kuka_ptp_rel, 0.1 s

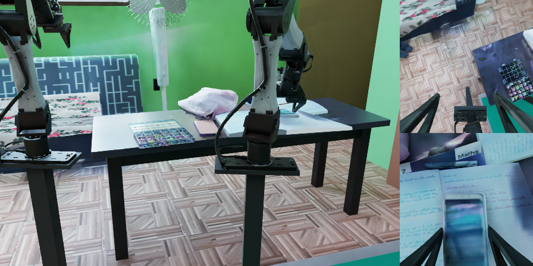R joints -26 89 55 -37 -14 -33, 318 -419 71, 41 7 -91, 17 -98 0, 75. L joints 13 78 98 -85 7 11, 273 355 296, 45 -2 -89, 1 -100 3, 92. Camera -906 -213 393, 95 7 -32, 7 -100 0

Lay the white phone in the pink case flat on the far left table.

R: PTP_REL {A1 2.73, A2 -1.57, A3 -0.89, A4 0.11, A5 1.08, A6 1.91}
R: GRIP(60.0)
